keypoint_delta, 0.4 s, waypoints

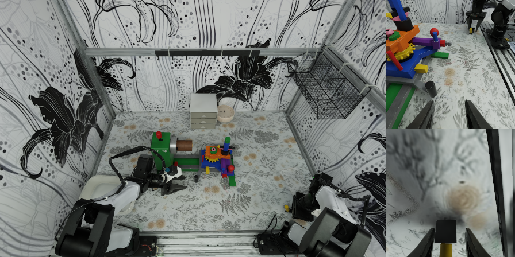R 443 858 244, -4 100 1, -36 -1 -93, 41. L -44 764 337, 93 36 9, 10 0 -100, 38. Camera 884, 0 77 64, 100 0 0

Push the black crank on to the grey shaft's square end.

R502501503502500500501501501 L500500500499500505500500496
